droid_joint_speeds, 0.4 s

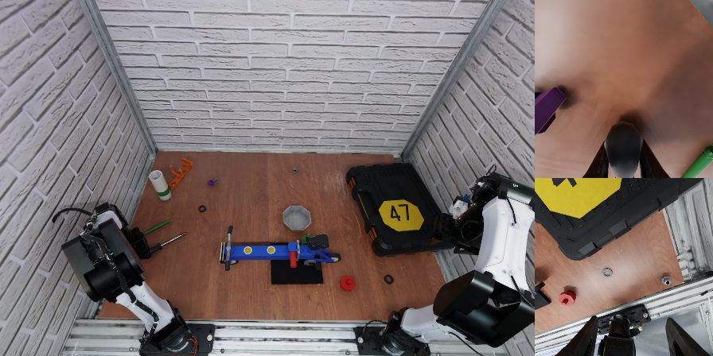R joints -33 83 89 -94 -1 -7, 202 -430 220, 2 -1 -100, -43 -90 0, 60. L joints 39 101 60 -49 9 -87, 248 470 17, 9 -12 -99, 81 58 0, 25. Camera -115 66 891, 63 -1 -78, 1 -100 2

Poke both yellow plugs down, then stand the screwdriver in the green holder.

[0.00, 0.00, 0.00, 0.00, 0.00, 0.00, 0.37, -0.04, -0.30, 0.02, -0.19, 0.17, 0.29, 1.00]
